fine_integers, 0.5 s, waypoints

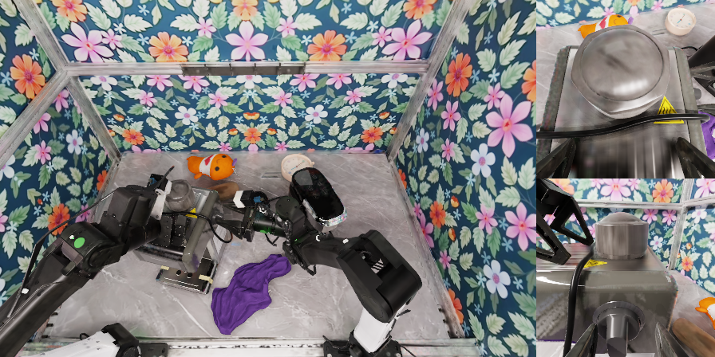R 305 55 234, 24 97 0, 97 -24 0, 48. L 259 179 286, 67 -17 -72, -25 -97 0, 91. Camera -114 -62 904, 63 0 -78, -1 -100 -1
30514,5519,23383,-13899,-10872,-13881,4787,25900,17935,28625,28048,-3465,11325,9060

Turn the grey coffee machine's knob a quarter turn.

30444,5800,22608,-14174,-10848,-13583,4744,25714,18186,27355,28210,-3502,10954,9060
